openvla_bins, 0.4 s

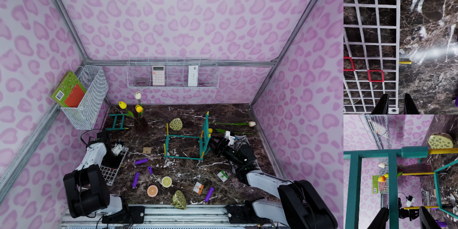R 198 131 779, -73 -50 46, 1 67 74, 40. L -315 288 836, 1 64 77, 97 18 -16, 20. Camera 886, -1 -63 -77

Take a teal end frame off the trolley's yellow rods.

120 124 133 128 127 128 107 128 128 128 128 128 128 54
